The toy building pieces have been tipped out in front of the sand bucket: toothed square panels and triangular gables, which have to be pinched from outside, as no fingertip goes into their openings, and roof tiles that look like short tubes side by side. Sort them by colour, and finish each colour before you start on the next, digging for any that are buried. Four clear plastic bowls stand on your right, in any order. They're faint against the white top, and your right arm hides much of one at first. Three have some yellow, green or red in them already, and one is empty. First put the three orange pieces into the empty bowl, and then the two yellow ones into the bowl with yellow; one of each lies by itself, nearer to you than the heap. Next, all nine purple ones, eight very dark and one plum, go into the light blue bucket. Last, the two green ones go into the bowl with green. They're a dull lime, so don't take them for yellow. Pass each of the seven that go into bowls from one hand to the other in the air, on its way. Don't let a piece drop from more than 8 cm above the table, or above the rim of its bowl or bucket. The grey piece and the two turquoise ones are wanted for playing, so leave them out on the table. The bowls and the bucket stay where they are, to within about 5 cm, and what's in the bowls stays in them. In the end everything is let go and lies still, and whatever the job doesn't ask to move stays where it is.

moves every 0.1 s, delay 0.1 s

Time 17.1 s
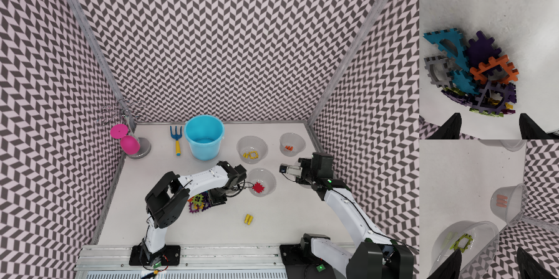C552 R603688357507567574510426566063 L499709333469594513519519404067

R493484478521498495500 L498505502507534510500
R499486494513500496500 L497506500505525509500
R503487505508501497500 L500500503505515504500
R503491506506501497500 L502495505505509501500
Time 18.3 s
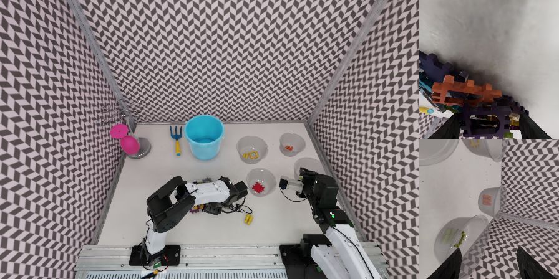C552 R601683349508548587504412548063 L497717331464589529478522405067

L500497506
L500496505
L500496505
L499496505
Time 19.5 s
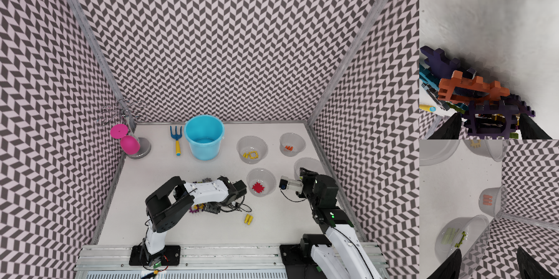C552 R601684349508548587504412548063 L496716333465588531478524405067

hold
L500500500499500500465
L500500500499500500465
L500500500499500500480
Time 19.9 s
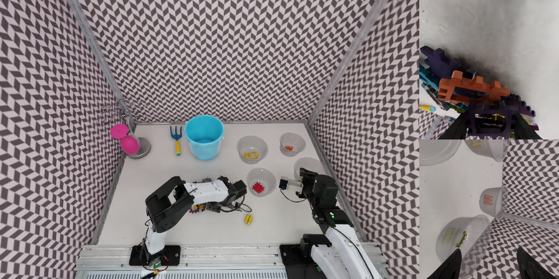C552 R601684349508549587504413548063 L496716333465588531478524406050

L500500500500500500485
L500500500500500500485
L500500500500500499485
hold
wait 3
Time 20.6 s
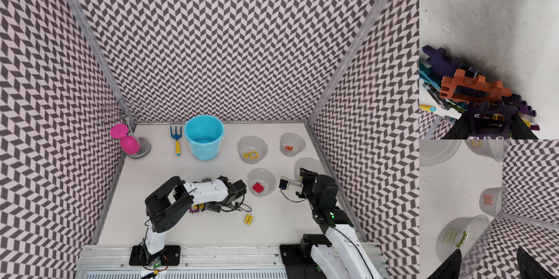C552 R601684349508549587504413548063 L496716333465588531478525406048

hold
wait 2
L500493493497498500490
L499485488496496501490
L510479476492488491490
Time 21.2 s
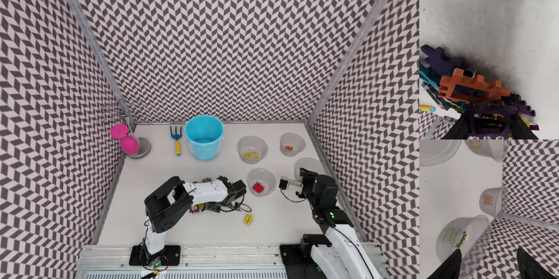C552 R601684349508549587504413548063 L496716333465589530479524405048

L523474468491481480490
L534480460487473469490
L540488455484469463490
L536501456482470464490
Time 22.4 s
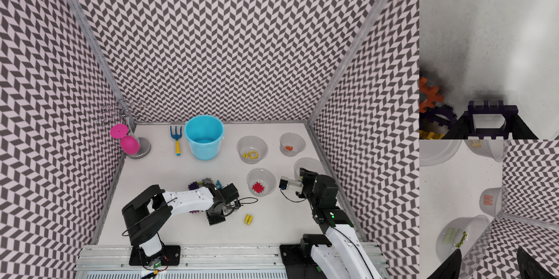C552 R601684349508549587504413548063 L505718314504600502527501404048

L504507496
L503507496498499501517
L503505496498499501517
L497491495497495502514
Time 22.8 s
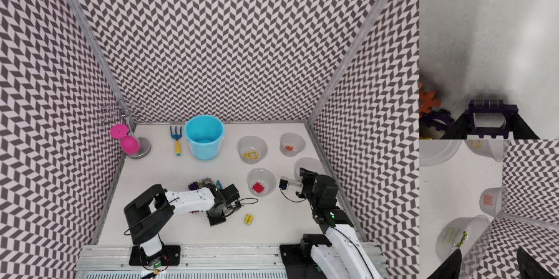C552 R601684349508549587504413548063 L505720313503600502527501404056

L492477494497491504500
L496466502498472501500
L502460510501455497500
L505464516503445495500
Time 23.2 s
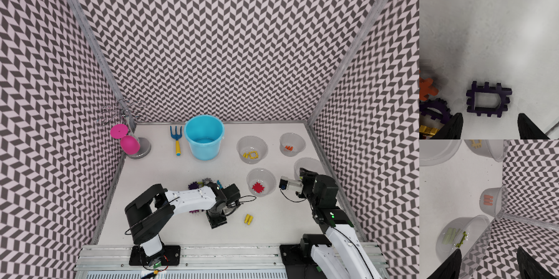C552 R601684349508549587504413548063 L505716312500600499540499408063

L504472518503441495500
L501479519502440496500
L499482519502440496500
L499482520502440496505
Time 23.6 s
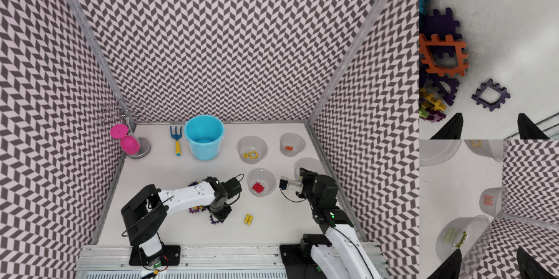C552 R601684349508549587504413548063 L507710316505600502581497442063

L499483521503440496505
L499482522503440496500
L498483522503440496500
L497484522503440496500
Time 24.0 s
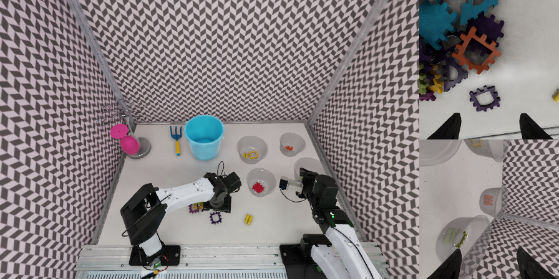C552 R601684349508549587504413548063 L509707320507600505600493494067

L496485522502440496500
L496486522502442496500
L495486523502443497500
L495489520503456498500
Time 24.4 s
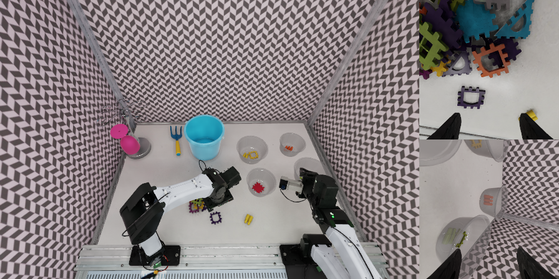C552 R601684349508549587504413548063 L510703325509599508587488548067

L495490518503469500500
L494493513503482501500
L494494511503489502500
L493495509502494502500
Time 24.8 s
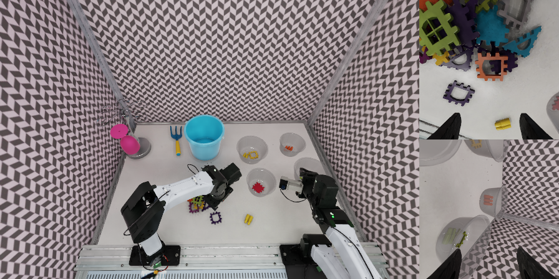C552 R601684349508549587504413548063 L510702328509599511569485571067

L494495508502496503500
L494495508503497503500
L494495508503498503500
L494496506502498503500
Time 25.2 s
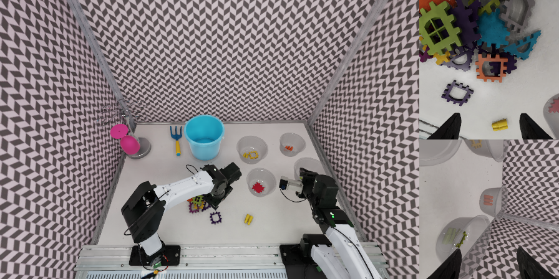C552 R601684349508549587504413548063 L510701329509599512566485573067

L495498504
L497499502
hold
hold
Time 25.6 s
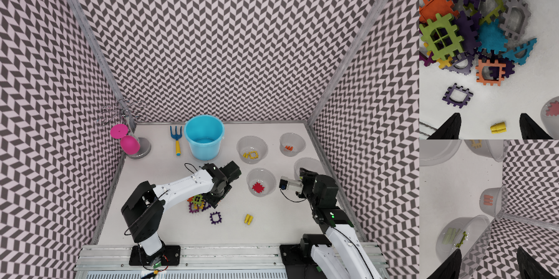C552 R601684349508549587504413548063 L509701330506599514565486574067

hold
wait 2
L509510510507501494500
L516521519514502489500
L507536513511502493500
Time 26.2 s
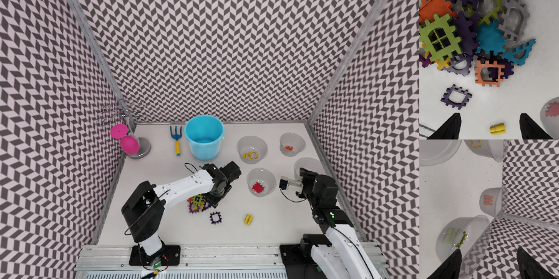C552 R601684349508549587504413548063 L509702331507598516565483574067

L497541504506502498500
L499524504505502498500
L501514504503502498500
L503505504503502498500
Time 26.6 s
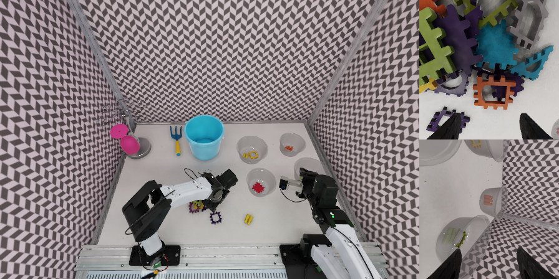C552 R601684349508549587504413548063 L508713332509598520565479573067

L503502503502502499500
L504507503502503499500
L506512505503503498500
L503517504502502499500
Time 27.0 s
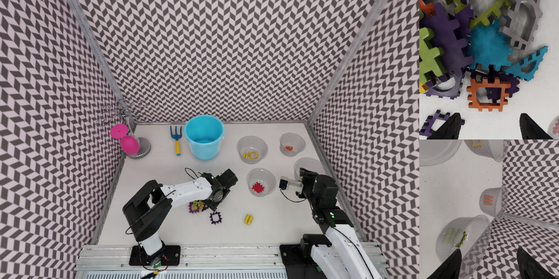C552 R601684349508549587504413548063 L509714333511597522564476573067

L499520501500502501500
L498515500
L498509500
L499504500
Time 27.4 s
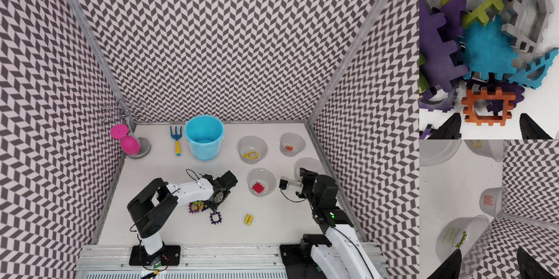C552 R601684349508549587504413548063 L509718334510597522565477572067

L499503499
L498503499
L498503498
L498502498
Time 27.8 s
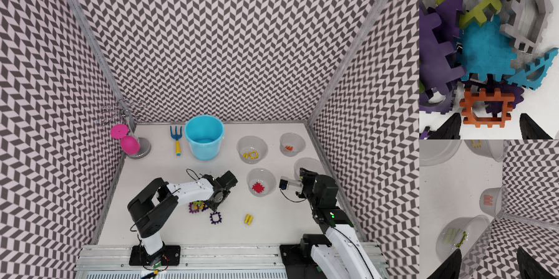C552 R601684349508549587504413548063 L509719334510597522565476572067

L499501499
hold
hold
L500500500500500500464
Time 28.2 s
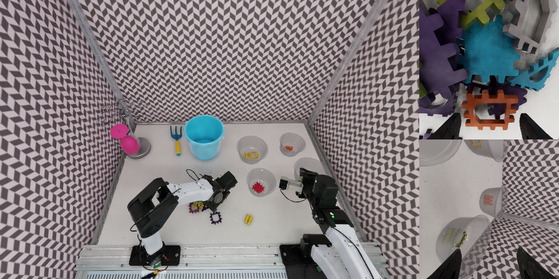C552 R601684349508549587504413548063 L509719334510597522566477571067

L500500500500500500464
L500500500500500500479
L500500500500499500485
L500500500500499500485
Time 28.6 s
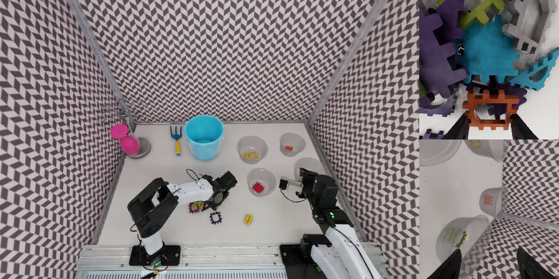C552 R601684349508549587504413548063 L509719334510597522566477571048

L500500500500500500485
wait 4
R482508488497489500500 L494491491496500502490
R463516475494478500500 L488483482492501505490
R445519461494467499500 L498466473481506500490
R432525452493460499500 L514449470473509493490
R431523453495460498500 L542447482460512481490
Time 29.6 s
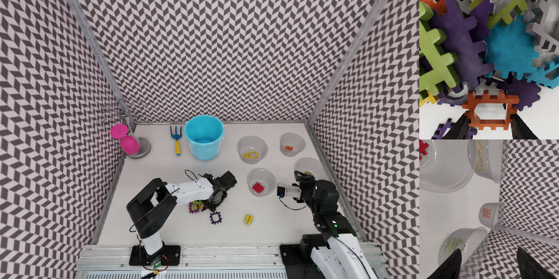C552 R590682343490546588495411545063 L507716330507599513568486572048

R433517458499462498500 L558456489449514475490
R433506471504469501500 L554482506456511480490
R431494482510475505500 L544501514467508485490
R426493500510486509500 L524499501479505491490
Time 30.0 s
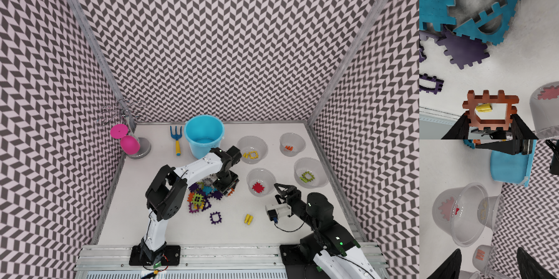C552 R566683330451542577478409536063 L524706337526594479572495570048

R423494516508497512500 L514491494487503493490
R429509524504501507500 L505487488491503496490
R437515525503502505500 L504489489494502497490
R456509525505502506500 L504491492495501497490
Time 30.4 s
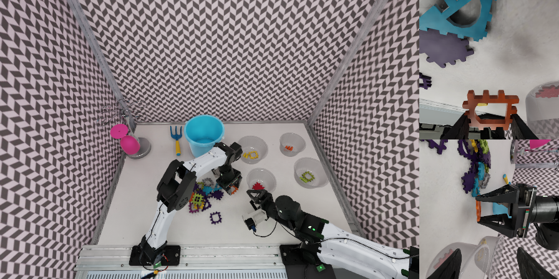C552 R540693328440547565468412534063 L528706339530590468573500568048

R466500524506501506500 L504493493496501497490
R472493524506500507500 L504494494496501498490
R476497524505501506500 L503495497
R484505520503501502500 L502498498
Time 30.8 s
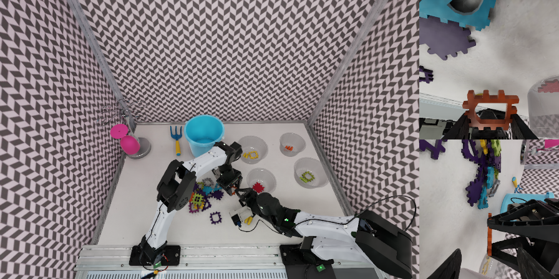C552 R530701334441549564467413535063 L528704337531588465574500567048

R490511515501501499500 L501502498
R494505510 L500503499
R495499507 L499503500
R497496504
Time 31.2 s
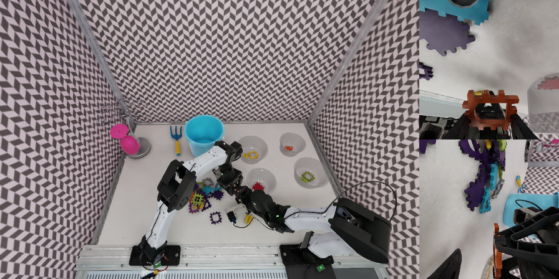C552 R528705338443550565466413537063 L529704337532588464574501567048

R497496503
R498498503
R498498503
R499499502
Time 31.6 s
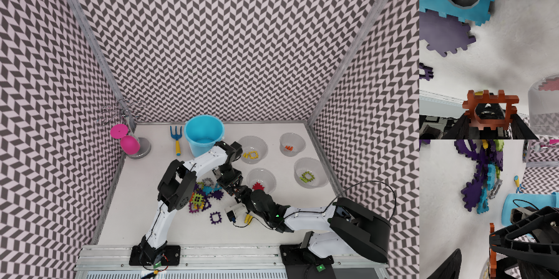C552 R527705338442549565467413536063 L529704337532588463574501567048

R500499501
R500500501
hold
hold
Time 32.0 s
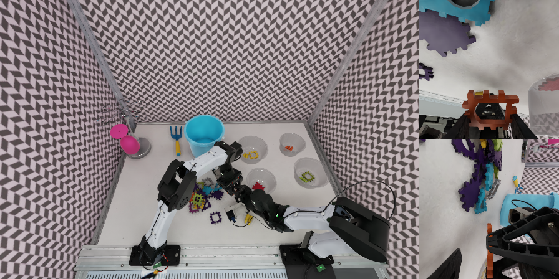C552 R527704339442548566467412535063 L529704337532588463574501567048

hold
hold
hold
R500500500499500500460
R500500500499500500460
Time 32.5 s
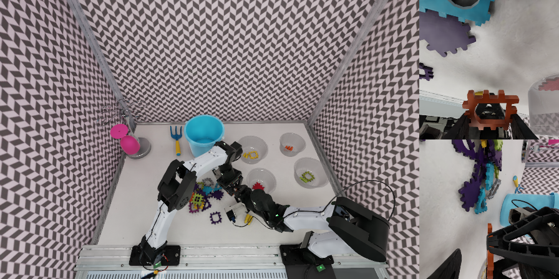C552 R527704339442548566467412535054 L529704337532588463574501567048

R500500499499500500460
R501502499499500500475
R501502499499500500487
hold
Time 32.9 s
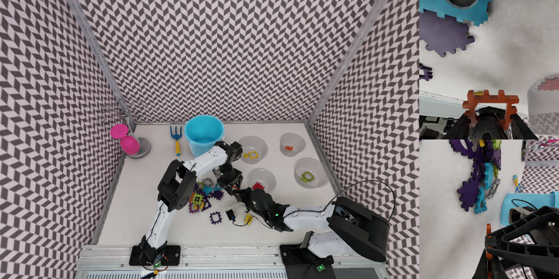C552 R527704339442548566468412536004 L529704337532588464574501567048

hold
hold
L499500499500500501520
L499499499500500501520
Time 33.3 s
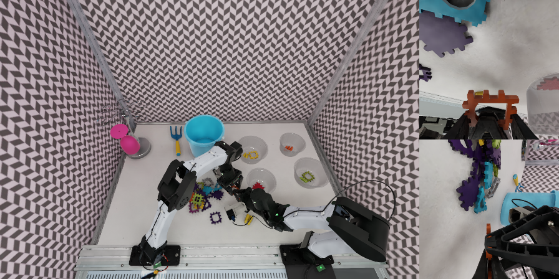C552 R527704339442548566468412536004 L529704337532588464574500567049

L492490504502503500516
L487481508503507500500
R516510487495501494496 L474479512516521496500
R530520473489502487496 L461481514527533493500
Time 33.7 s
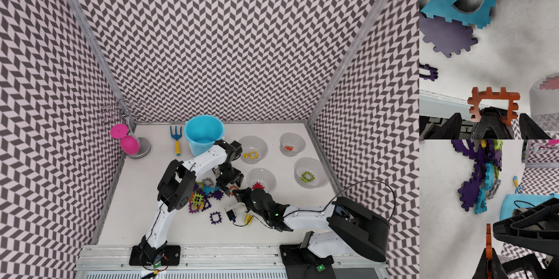C552 R527704339442549565466413535004 L527702338530589464577500564066

R539501467485501486496 L447489504532541493500
R540481467482501487496 L444491500535545493500
R541462489481506493496 L445495498535547494500
R540455509480509497496 L446499498534548497500
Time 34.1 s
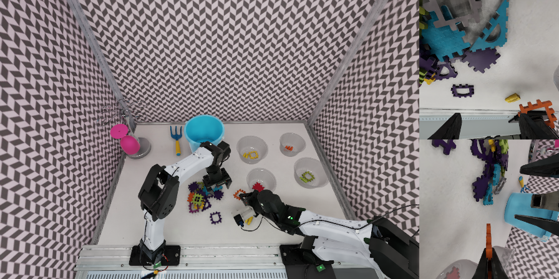C552 R535696332444556561461417540004 L510700335523595477594485531066

R550476529478515496496 L446502497532547499500
R555496536476516495496 L446502496531546500500
R559511537474517494496 L454501495525534500500
R559513538474517493496 L464500494519523499500
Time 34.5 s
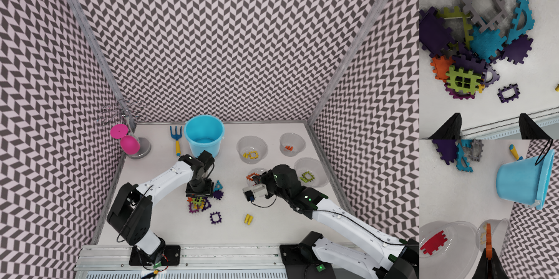C552 R551682347456564564472423558004 L490701329517598493597482485066

R558509537475518494496 L482500501513513499500
R557506537475518495496 L493501505508508498500
R558506535474519495496 L501500509506504498500
R559508532473519495496 L502501508505502498500
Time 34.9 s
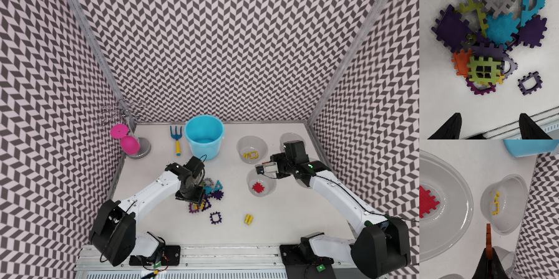C552 R571683365475578557485439578004 L483700326516599500594485470066

R558509528471520495496 L502501507504501498500
R559509525470520495496 L502501506504501498500
R558509522469521494496 L502500505503500498500
R559509519468522494496 L502499504
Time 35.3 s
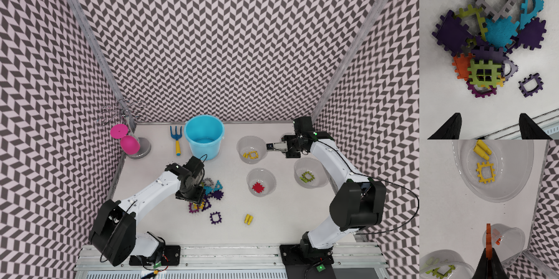C552 R590682384489589544500456590004 L483701327516599502594485468066

R556512526473522495496 L501498503
R554515533478521496496 L501498502
R542530533487516497496
R529542530494511498496
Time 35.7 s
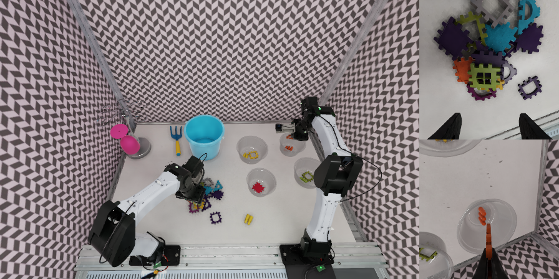C552 R608682404501594533517467593004 L483701328518598504593485468066

R514555510493506499496
R506555506496504499496
R502552495494503500496
R500548488491503500496
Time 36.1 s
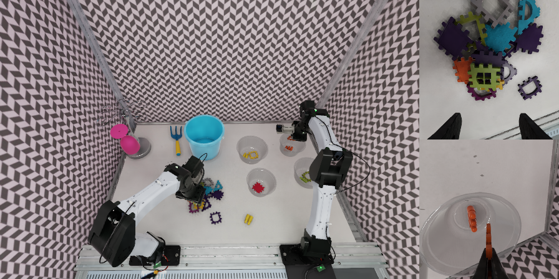C552 R613697409503596528522472594004 L483701328518598504593485468066

R500526490494503500496
R501514494496503500496
R500510493496502500496
R500510491495502500496
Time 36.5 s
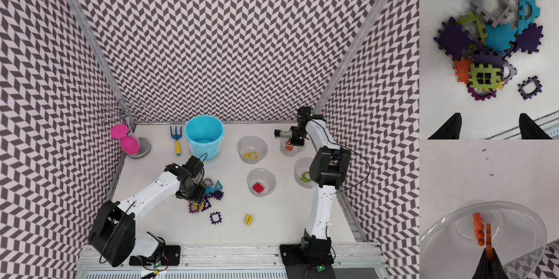C552 R613704408503596526522474594004 L483701328518598504593485468066

R500510490494502500528
R500509489494502500528
R499500480491502501520
R497491472488502501500
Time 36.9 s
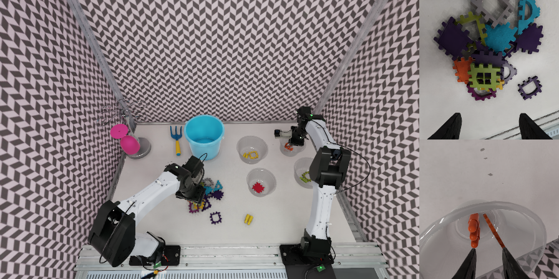C552 R613704408504596526523474594031 L483701328518598504593485468066

R497473472489501501500
R497454478492501501500
R499448493500501500500
R500455502503501499500
